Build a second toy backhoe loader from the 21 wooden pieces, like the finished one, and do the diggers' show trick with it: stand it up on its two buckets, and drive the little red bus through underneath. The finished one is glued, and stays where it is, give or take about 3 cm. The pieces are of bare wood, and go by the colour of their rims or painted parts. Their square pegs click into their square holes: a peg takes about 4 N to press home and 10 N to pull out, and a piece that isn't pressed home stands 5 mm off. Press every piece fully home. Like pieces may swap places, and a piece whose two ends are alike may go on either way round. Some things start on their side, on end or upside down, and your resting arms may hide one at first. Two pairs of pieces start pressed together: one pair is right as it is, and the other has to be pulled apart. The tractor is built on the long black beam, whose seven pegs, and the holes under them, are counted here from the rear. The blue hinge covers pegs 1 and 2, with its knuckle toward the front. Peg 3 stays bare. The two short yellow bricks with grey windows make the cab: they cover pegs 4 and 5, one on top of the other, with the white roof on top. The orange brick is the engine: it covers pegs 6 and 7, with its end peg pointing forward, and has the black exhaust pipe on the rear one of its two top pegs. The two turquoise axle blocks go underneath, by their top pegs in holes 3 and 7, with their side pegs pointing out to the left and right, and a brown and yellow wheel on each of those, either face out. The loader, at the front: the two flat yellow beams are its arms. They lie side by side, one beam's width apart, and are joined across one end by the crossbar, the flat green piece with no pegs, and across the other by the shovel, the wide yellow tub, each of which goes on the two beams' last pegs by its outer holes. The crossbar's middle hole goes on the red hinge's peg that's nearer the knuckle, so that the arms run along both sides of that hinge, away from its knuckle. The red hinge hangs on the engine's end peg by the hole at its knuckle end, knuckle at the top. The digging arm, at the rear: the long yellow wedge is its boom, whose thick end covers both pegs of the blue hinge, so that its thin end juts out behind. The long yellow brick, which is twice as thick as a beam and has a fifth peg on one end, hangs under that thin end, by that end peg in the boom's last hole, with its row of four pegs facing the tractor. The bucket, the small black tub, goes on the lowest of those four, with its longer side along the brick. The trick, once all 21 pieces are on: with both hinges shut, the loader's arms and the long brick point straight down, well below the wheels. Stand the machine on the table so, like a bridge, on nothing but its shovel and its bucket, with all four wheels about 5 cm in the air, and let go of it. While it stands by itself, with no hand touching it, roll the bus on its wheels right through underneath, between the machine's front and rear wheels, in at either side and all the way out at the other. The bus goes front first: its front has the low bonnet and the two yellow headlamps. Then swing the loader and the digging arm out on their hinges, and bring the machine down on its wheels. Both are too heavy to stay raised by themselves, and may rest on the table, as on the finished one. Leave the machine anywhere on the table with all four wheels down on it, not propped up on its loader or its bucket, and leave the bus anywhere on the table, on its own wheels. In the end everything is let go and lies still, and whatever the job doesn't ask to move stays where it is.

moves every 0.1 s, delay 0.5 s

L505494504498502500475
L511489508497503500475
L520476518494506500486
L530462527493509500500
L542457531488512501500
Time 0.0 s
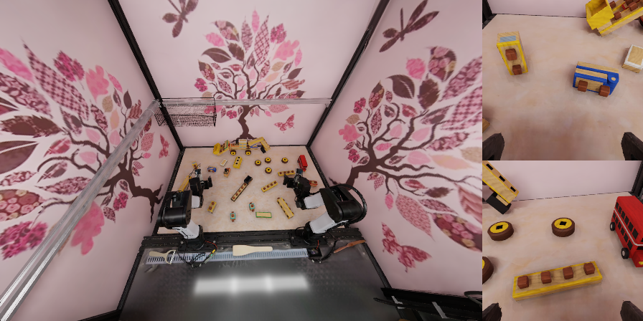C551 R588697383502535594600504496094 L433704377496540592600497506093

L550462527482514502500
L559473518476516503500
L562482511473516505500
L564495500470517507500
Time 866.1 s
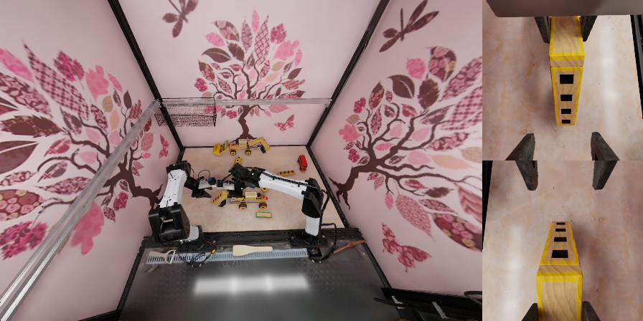C551 R477682335446584498496500600031 L456678336561579498500498400043

R503503502
R503503502
R503503502
R503503501
R503503501
R503503501
R503503501
R503503501
R502503500
R502503500
R502503500
R502503501
R502503500
R502503500
R502503500
R502503500
R502503500
R502503500
R502503500
R502502501
R502502501
R502502500
R502502500
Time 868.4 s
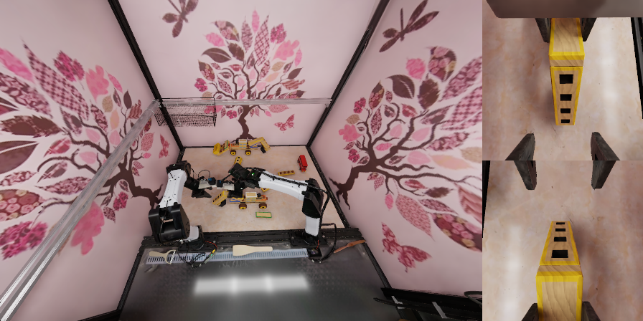C551 R477682335447585499497499600031 L456678336561579498500498400043

R502502500
R502503500
R502502500
R502503500
R502502500
R502502500
R502503500
R502502500
R502502500
R502503500
R502502500
R502502500500500499534 L500501507498497503540
R502502500500500499534 L500501507498497503540
R501502500499499499529 L500500507499498503528
R493492497498497504500 L498499507502499503507
R488489496497496507500 L498498507503500503500
R487488495497495508500 L498498507503500503500
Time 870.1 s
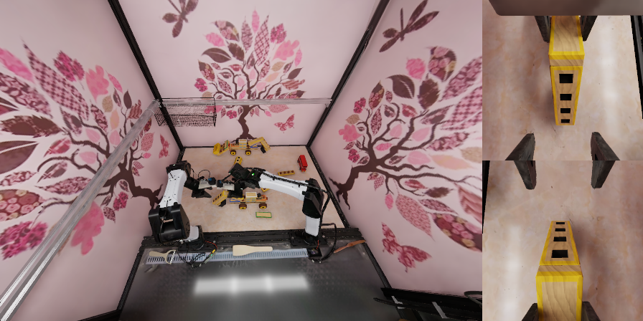C551 R478682335447585500497498600035 L456678336561579498500498400060

R486487495497495508500 L498498507503500503500
R486487495497495508500 L498498507503500503500
R486487495497495508500 L498498506503500503500
R485487495497495508500 L498498506503501503500
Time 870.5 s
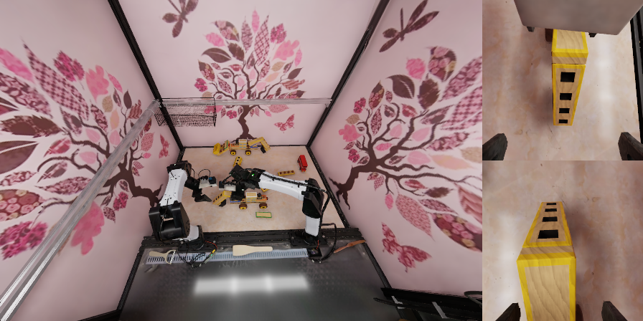C551 R482686336454589504501496600063 L456679336561579497503494400088

R485487495497495509500 L498498506503501503500
R485487495497495509500 L498498505503501503500
R485487495497495508500 L498498505503501503500
R485487495497495508500 L498498504503501503500
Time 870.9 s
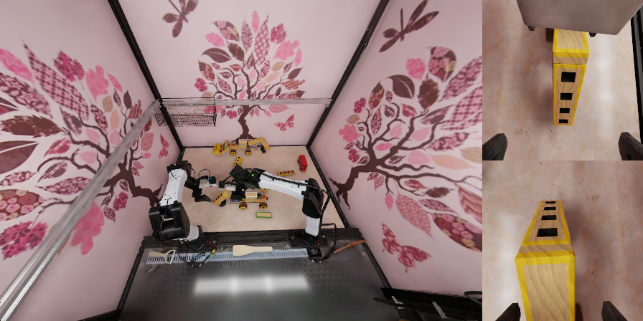C551 R482686336455589504501496600063 L456679336561579497503494400088

R485487495497495509500 L498498504503500503500
R485487495497495509500 L498498504503500502500
R485487495497495508500 L498498504503501502500
R485487495497495508500 L498498504502501502500
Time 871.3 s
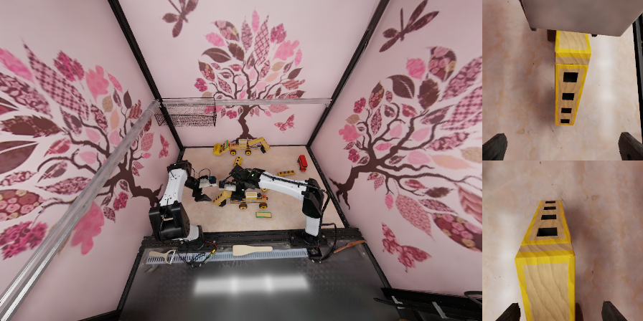C551 R482686336455589504501496600063 L456679337561579498504495400088

R485487495497495509500 L498498504502501502500
R485487495497495509500 L498498504502501502500
R485487495497495508500 L498498503502501502500
R485487495497495509500 L498498503502501502500
R485487495497495508500 L498498503502501502500
R485487495497495508500 L498498503502501502500
R485487495497495508500 L498498503502500502500
R485487495497495509500 L498499503502501502500
R485487495497495509500 L499500502
R486487495497495508500
R487488496498496508500
R487488496498496507500
R488488497498496507500
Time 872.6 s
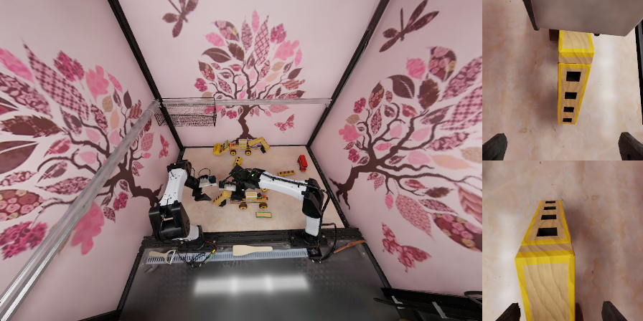C551 R482686336454589504501496600063 L456678337561580498503495400088

R488488496498496507500
R488488496498496507500
R488488496498496507500
R488488496498496507500
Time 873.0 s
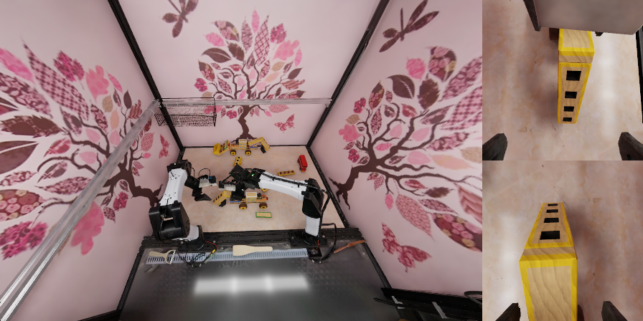C551 R481686336453588503500497600063 L455679337560580498503495400088

R488489496498496507500
R489490497498496506500
R492493498499497505500
R494495498499498504500
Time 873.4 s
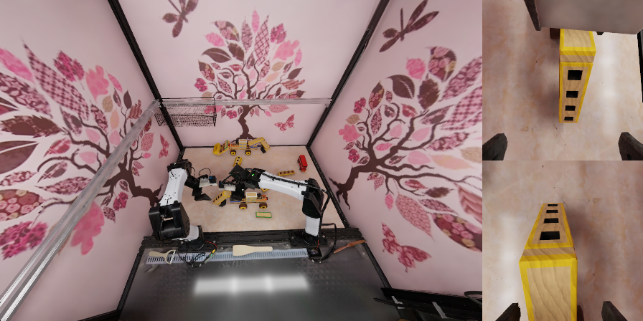C551 R481686336453588503500497600063 L455678338559580499503496400088

R495496499499498503500
R496497499499498502500
R496497499499498502500
R496497499499498502500
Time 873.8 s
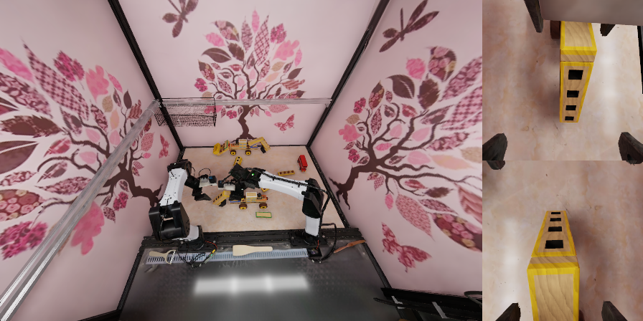C551 R479683335450587501499498600063 L455678338559580499503496400088

R497497498499498502500
R497497498
R497497498
R497497498
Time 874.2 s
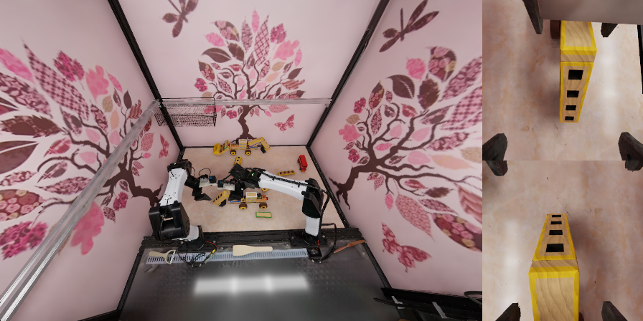C551 R479683336450586501499498600063 L455678338559580499503496400088

R497497498
R498497499
R498498500
hold
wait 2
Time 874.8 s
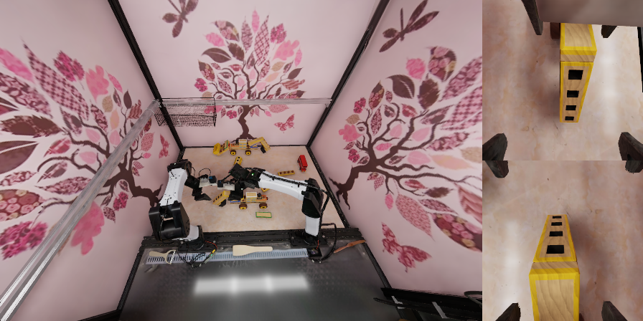C551 R479683335449586500498499600063 L455678338559580499503496400088

R503491504501501501500 L500494504499498502500
R508484508501502501500 L500489508498496503500
R519467514500505500500 L499489516496492505500
R529453517500507500500 L499494519493488507500
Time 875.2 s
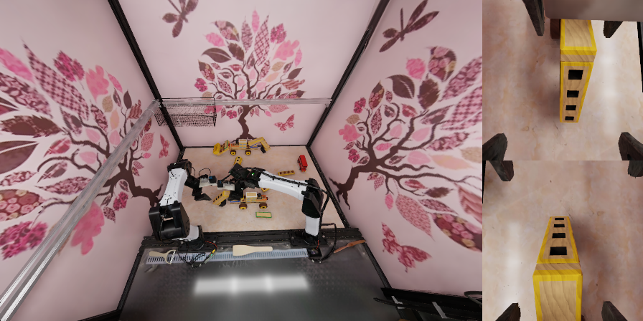C551 R478683335449586499497499600063 L455678338559580499503496400088

R542437516500509500500 L500504527490483509500
R554428512499510499500 L500510535490478511500
R561425504499510499500 L502514550492471513500
R565429497499510498500 L504516561494466514500
R556464490497507497500 L509515569497462513500
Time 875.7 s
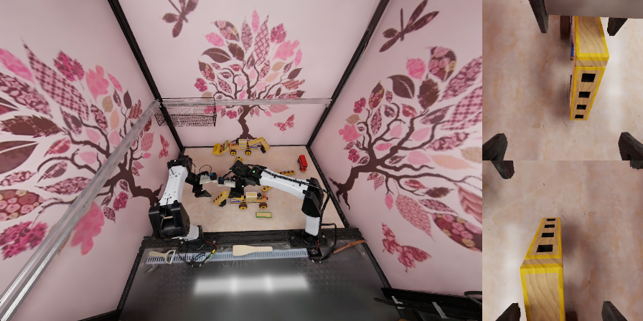C551 R480677341448585502502499600063 L456674343556583502506498400088

R544496489496505496500 L512515572500459512500
R528518489496502495500 L517515572503456509500
R516525492497500496500 L520516573506455506500
R507515495 L525516572509455503500
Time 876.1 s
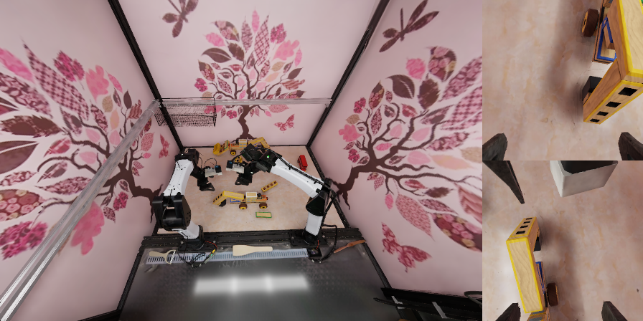C551 R492657349446583510513497599063 L458677352548588502521491403088

R504502497 L528515573512455500500
R503493497502500502500 L534513571514455496500
R504492496 L537510570516455493500
R505493496 L536513564517459491500
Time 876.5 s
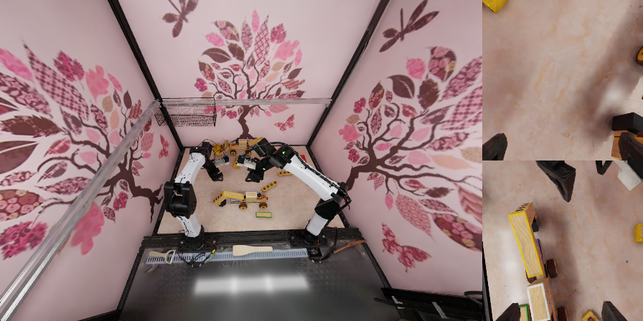C551 R504655348450586510518500598063 L466683373533594514556493417088

R504493496 L534516558517462490500
R504492496 L521519545514472492500
R504493496 L512521536512480494500
R504492496 L503516528510487496500
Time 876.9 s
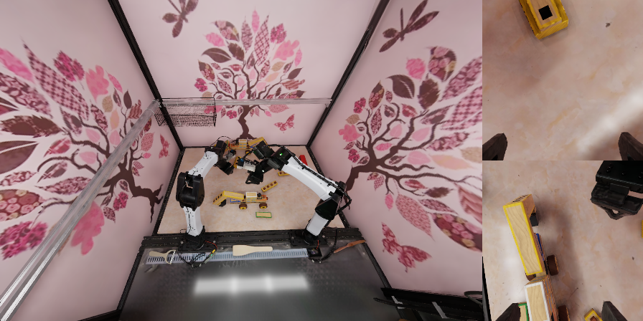C551 R504657348450586509518500598063 L476690387524593527579498439088

R504492496 L499515521508491497500
R504492496 L499511515506494498500
R504493496 L498507512505495499500
R504492496 L498504510505496499500
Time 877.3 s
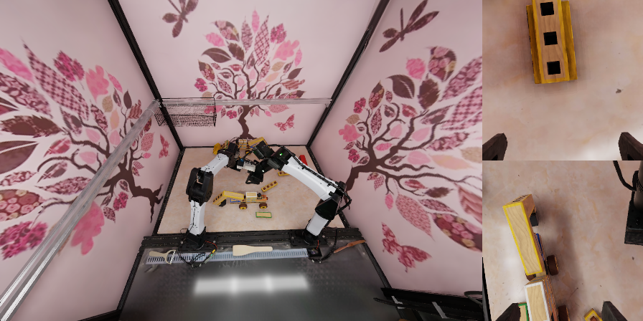C551 R504657348450586509518500598063 L489700399519589542593497464088

R504493496 L497503509504496499500
R504494496 L497504508504496500500
R504495496 L497503507503496500500
R504495496 L497503507503496500500
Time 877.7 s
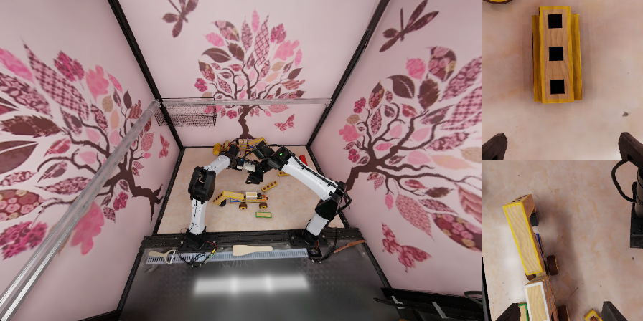C551 R504657348450586509518500598063 L489703402519587546595496468088

R504495496 L497503507503496500500
R504495496 L497503507503496500500
R504496496 L497503507503497500500
R503497497 L497503506503497500500
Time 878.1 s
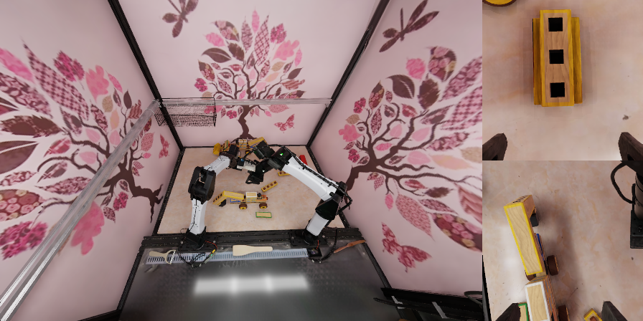C551 R505656348450586510518500598063 L489703403519586547595496469088

R503499497 L498503504
R502501498 L498503503
R502501498 L498502503
R502501498 L499502503
R502501498 L499502502
R502501498 L499502502
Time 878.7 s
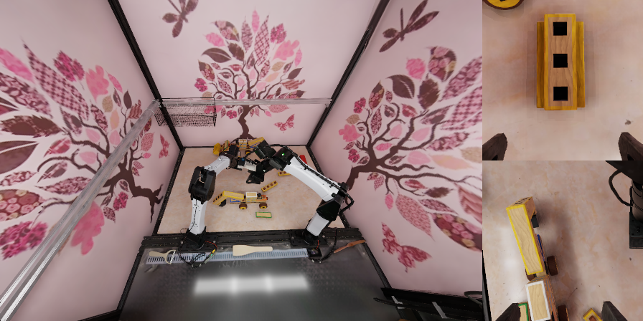C551 R505655348449585510518499598063 L489703404518586548596497471088

R502501498 L499502502
R502501498 L499502502
R502501498 L499502502
L499502502
L499502501
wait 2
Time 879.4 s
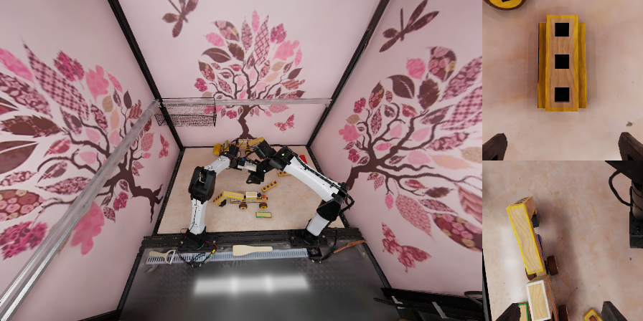C551 R505655347449585510518499598063 L489703404518585549596497471088

hold
hold
L499504505
L499508510
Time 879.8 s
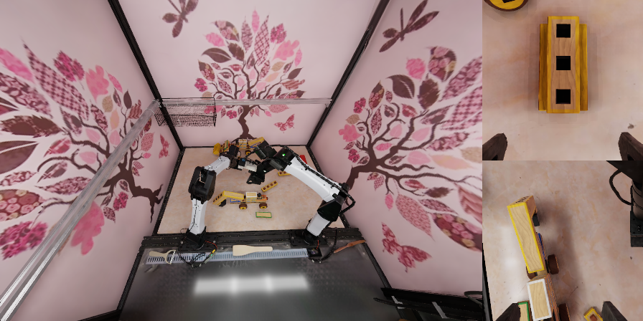C551 R506655347449586510518499598063 L489704404517585550596497471088

L502515517
L505516523
L507511526503500499500
L506508526504500498500
L505503521504500498500
L504499518504500498500
L502496514503500498500
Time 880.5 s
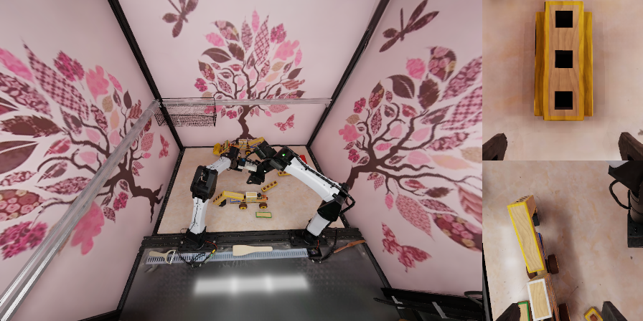C551 R506655347449586510518499598063 L489711406516587547596498472088

L502494514503500499500
L501494511503500499500
L500493509
L499494506
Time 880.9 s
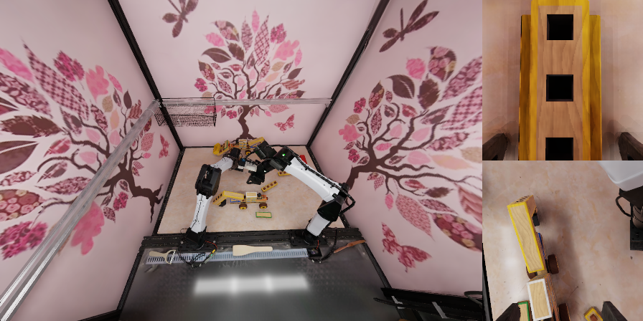C551 R506655347449586510518499598063 L491717410516587547596497472088

L499494506
L499494506
L498494506
L498494506
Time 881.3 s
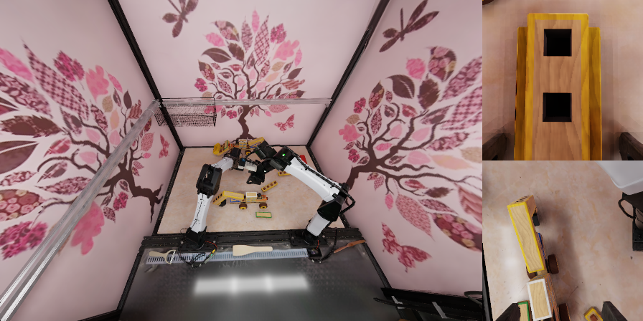C551 R506655347449586510518499598063 L492717412517586548596497472088

L498494506
L498494506
L498494506
L499494505
L499495505
L500496503
L500497502
L500497502
L500498502
L500498502
L500498502
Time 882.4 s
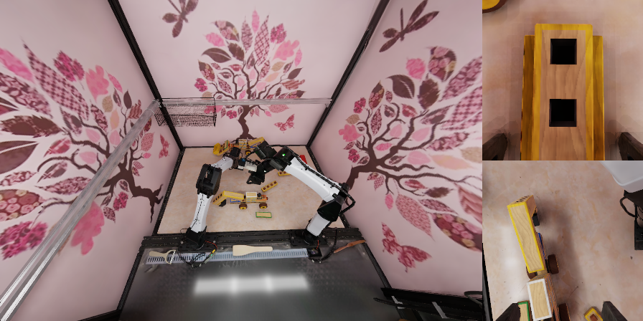C551 R506655347449586510518499598063 L491716413517585549596497472088

L500497502
L500497502
L500498501
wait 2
L500499500500501500460
L500499500500501500460
L501499500500501500460
L501499500500501500460
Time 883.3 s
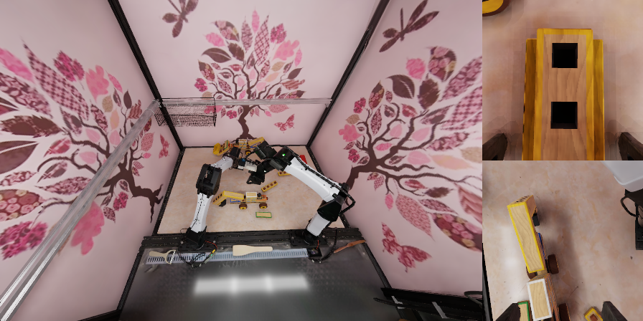C551 R506655347449586510518499598063 L491716414517585550596497472088

L500499500500501500460
L500499500500500500460
hold
hold
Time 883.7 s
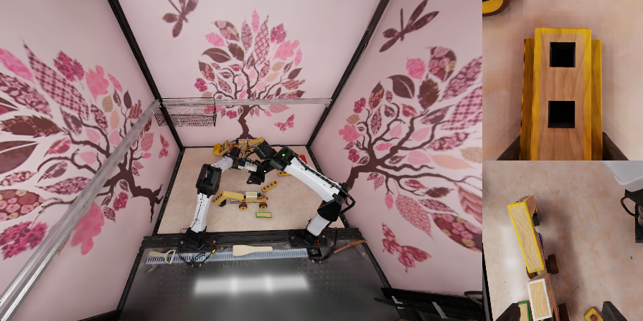C551 R506655347449586510518499598063 L491716414517585550596497472052

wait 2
R499492500500503501529 L500489500
R498483500499506502529 L500478500
R498465503499513504515 L500465499
R498448508499519506500 L500454498
R499442512497528510500 L505448496501498493490
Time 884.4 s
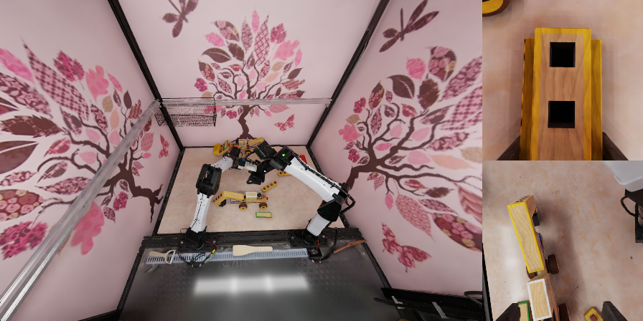C551 R506655347449586510518499598064 L491716414517585550596497472052

R499448513494534513500 L510442494502497487490
R502460514489540516500 L523440489502493474490
R502464517487545519500 L536437488503491462490
R505471518485549525500 L543437484502491453490
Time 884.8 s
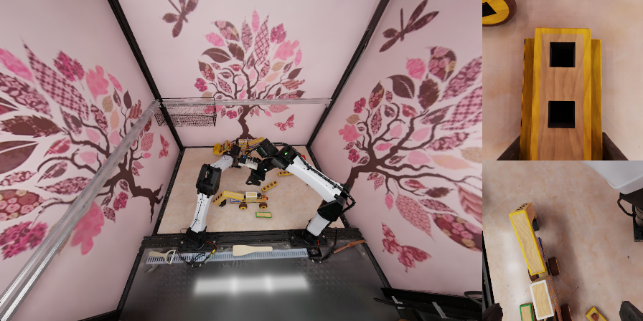C551 R505648348446583514525500597092 L492712415517585549596497472052

R506471519485552532500 L546440481501492449490
R511481517486551540500 L546439477498495447490
R513485516488551546500 L546435475497497447490
R514494515491547550500 L543429469496501448490
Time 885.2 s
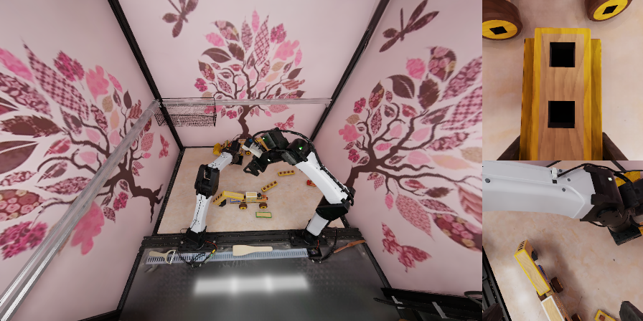C551 R506628353441574531556511582092 L495700414527582551596483478052

R511495516493544554500 L540425464496505448490
R511504516495540555500 L535424455494509451490
R512508515496537556500 L531425449492513453490
R513513512497532555500 L526427441491516456490
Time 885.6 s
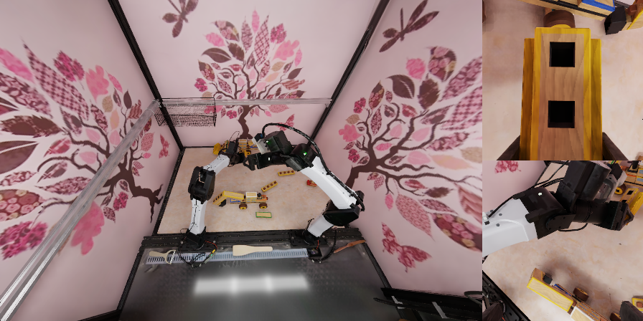C551 R511628356442568544579536549092 L504692408550568553584447489052

R515515510498529554500 L522430435490520459490
R514517508499525551500 L516436427489523464490
R513519507500521547500 L512439423489526467490
R508511511502517540500 L506447421490527473490
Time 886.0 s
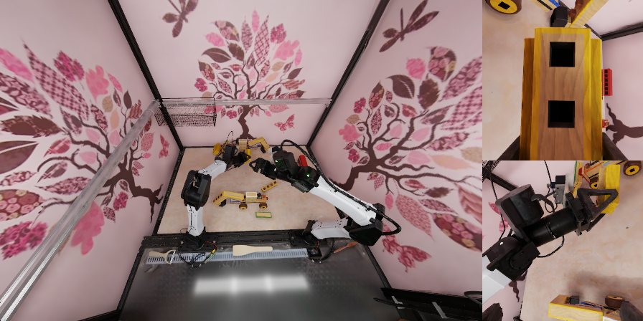C551 R520639357441553561571570508092 L512680399574545550553415498052

R503502514504514533500 L503454421491527477490
R495486518506511525500 L501470434494524483490
R491483519506508518500 L501485446497520487490
R493482515506506512500 L501496463500514492490
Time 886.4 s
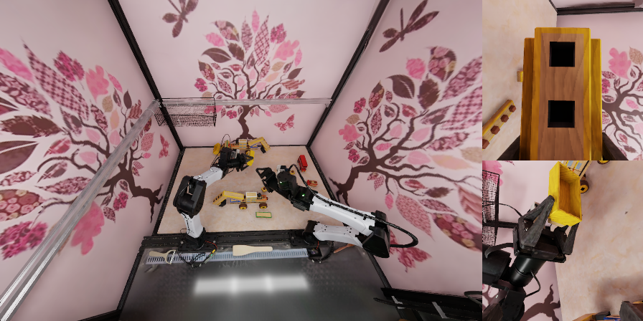C551 R528659356442536573537591485092 L516667383591521536520402508052

R497483510505504508500 L501502473502510495490
R499484507505504506500 L502501481503507496490
R500487506504504504500 L502503485503506497490
R500489505503503503500 L503506487502505498490
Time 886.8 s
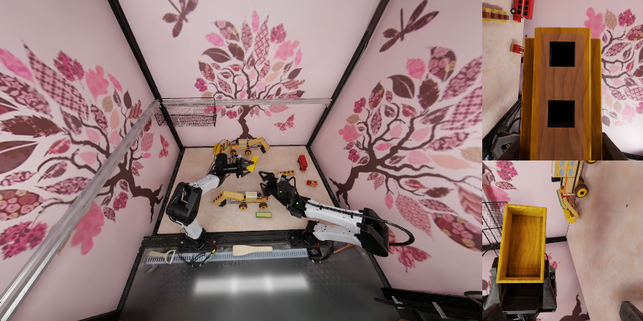C551 R530667358443524579512597479092 L516659366598504517501402518052

R501491506503504502500 L502507488502505499490
R500491506503503502500 L502507489501504499490
R500491505503503502500 L502507488501504499490
R500491505503503502500 L502506489501504500490
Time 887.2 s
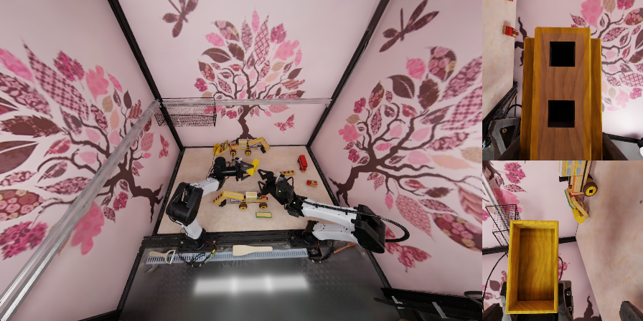C551 R528665360443518580505598481092 L516660361599499510497402518052

R500491505503503502500 L502504489501504500490
R500491505503503502500 L502502489501504500490
R500491505503503502500 L502502489501504500490
R500491505503503502500 L502502489501504500490
